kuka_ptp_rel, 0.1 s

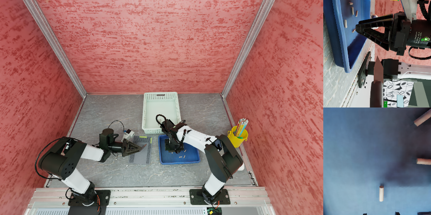R joints 37 95 61 -52 0 36, 236 -127 45, 5 4 -100, 2 -100 -4, 24. L joints -18 95 22 46 73 -65, 218 65 103, -5 -99 -14, 1 -14 99, 10. Camera -133 -58 888, 64 -1 -77, -1 -100 0

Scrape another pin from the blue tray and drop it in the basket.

R: PTP_REL {A1 0.16, A2 0.12, A3 -0.39, A4 0.69, A5 0.01, A6 0.45}
R: GRIP(23.8)
L: GRIP(0.0)
